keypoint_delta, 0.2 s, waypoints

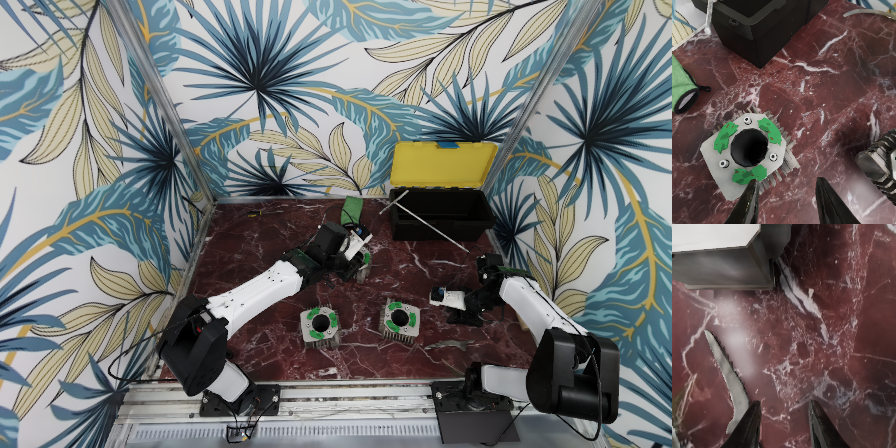R 346 808 305, -33 94 3, 22 4 98, 34. L 67 690 423, 59 66 46, 62 -1 -78, 37. Camera 880, 1 78 62, 100 -1 0

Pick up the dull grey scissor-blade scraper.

R505504477500501497491496509 L500500500503500496497500504
